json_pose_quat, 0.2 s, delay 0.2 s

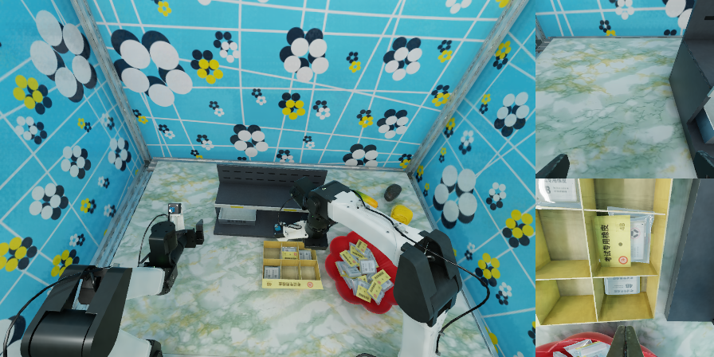R 324 -90 94, 3 1 -100, 100 2 3, 0. L 388 304 82, 92 2 -40, 3 -100 1, 93. Camera -51 45 797, 67 0 -74, 3 -100 3
{"right": {"position": [0.324, -0.090, 0.094], "rotation": [0.005, 0.701, 0.713, 0.015], "gripper": 0.000}, "left": {"position": [0.388, 0.304, 0.082], "rotation": [0.002, -0.837, -0.014, -0.547], "gripper": 0.093}}

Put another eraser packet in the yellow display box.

{"right": {"position": [0.284, -0.205, 0.107], "rotation": [0.047, 0.667, 0.734, 0.119], "gripper": 0.042}, "left": {"position": [0.389, 0.304, 0.082], "rotation": [0.002, -0.837, -0.013, -0.547]}}
